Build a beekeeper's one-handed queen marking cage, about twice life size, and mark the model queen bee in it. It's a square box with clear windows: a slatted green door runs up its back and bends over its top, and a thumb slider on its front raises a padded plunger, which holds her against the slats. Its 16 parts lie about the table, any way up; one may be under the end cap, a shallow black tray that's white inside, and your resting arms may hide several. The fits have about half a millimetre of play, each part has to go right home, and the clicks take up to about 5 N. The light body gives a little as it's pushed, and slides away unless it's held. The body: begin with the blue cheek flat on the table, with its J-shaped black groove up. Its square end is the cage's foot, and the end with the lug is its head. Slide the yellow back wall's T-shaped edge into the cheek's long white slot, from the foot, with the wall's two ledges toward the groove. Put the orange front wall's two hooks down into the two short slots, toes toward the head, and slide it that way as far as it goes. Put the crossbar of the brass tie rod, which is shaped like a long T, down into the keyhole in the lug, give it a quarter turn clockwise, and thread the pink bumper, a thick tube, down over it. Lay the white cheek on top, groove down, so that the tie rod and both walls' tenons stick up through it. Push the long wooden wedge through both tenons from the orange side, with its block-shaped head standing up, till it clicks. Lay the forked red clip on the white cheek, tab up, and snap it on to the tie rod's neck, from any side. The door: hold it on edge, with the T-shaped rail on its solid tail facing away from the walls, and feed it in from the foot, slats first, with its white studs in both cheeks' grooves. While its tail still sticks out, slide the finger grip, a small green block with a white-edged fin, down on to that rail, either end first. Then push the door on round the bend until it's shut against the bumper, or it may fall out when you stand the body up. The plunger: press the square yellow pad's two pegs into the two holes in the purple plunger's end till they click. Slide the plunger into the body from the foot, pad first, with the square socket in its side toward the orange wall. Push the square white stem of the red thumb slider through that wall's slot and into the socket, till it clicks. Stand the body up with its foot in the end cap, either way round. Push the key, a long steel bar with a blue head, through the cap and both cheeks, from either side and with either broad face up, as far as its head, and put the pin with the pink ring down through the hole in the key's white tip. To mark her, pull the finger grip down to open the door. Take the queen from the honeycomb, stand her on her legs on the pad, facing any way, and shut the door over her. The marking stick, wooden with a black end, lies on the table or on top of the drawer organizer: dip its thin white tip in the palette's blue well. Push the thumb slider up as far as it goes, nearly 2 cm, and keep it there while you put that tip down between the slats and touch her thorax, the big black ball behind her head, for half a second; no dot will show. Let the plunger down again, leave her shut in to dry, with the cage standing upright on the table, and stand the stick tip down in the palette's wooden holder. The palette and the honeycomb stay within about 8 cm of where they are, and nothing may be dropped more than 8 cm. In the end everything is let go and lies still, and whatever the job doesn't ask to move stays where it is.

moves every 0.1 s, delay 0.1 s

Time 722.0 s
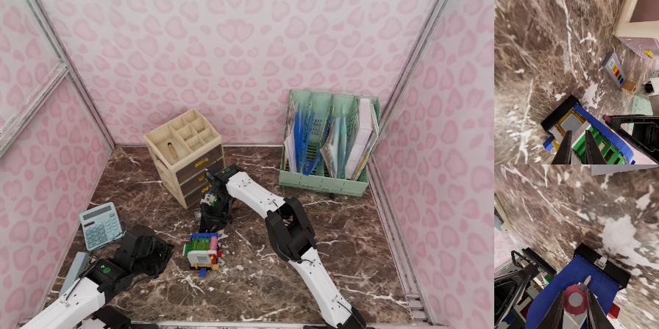C550 R462708348449574456578561511026 L440703335530577557535436568015

R501513498499499496490
R501509499
R502504500
hold
hold
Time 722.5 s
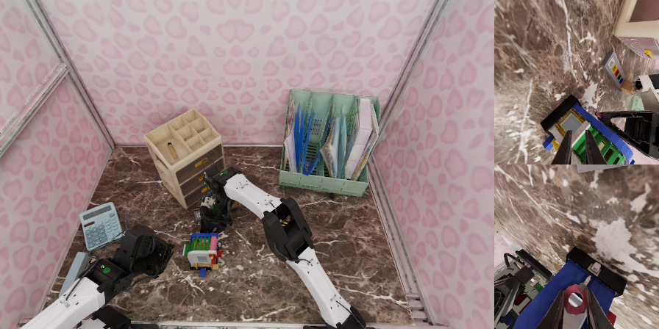C550 R462712348452575455581558511026 L440703335530577557535436568015

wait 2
R500501499
R500503498501499501490
R500506497
R500508495
R499504496
R498499498502499503490
R497495500503499503490
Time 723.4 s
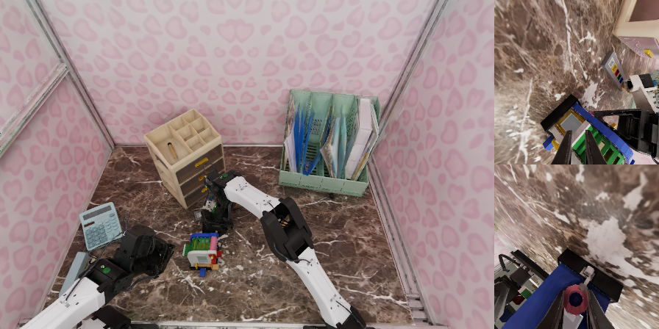C550 R463715346453575453581557511026 L440703334530577557535436568015

R497495500503499503490
R497495500503499503490
R497495500502499503490
R498495500502499503490
R498496500
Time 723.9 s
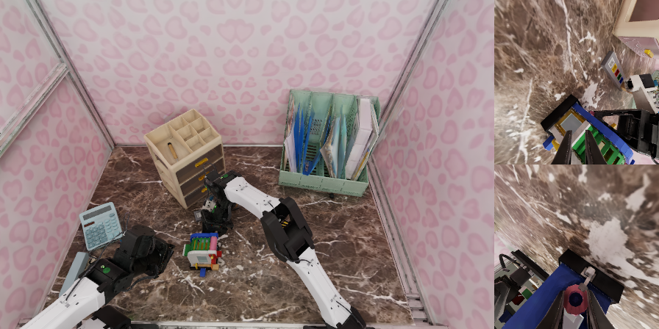C550 R463715346453575454581558511026 L440703334530577557535436568015

R499495500
R500493500
R500493500
R500495500
R500497500
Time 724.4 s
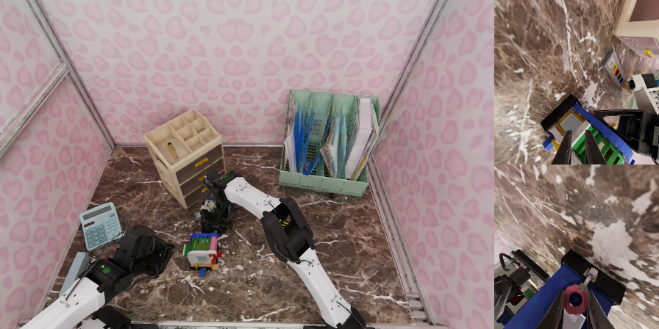C550 R462714347452575455580559513026 L440703334530577557535436568015

hold
hold
hold
hold
hold
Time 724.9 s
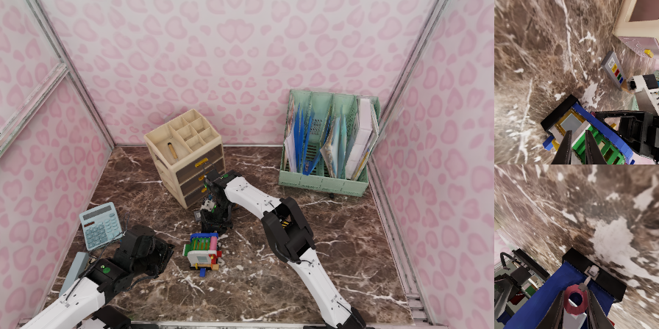C550 R462714346452575455580559513026 L440703334530577557535436568015

hold
hold
hold
R501502501
R501503500
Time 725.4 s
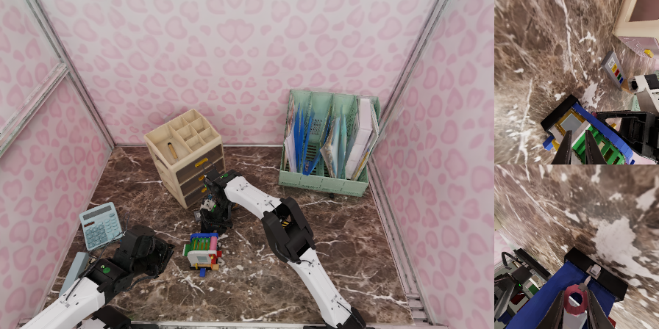C550 R462713346451575455579560513026 L440703334530577557535436568015

R501503500
R500504500
R500506500
R500507501
R500508501
R500510501
R500511500
R500513500
R501514500
R501514499
R502514498
R502514497
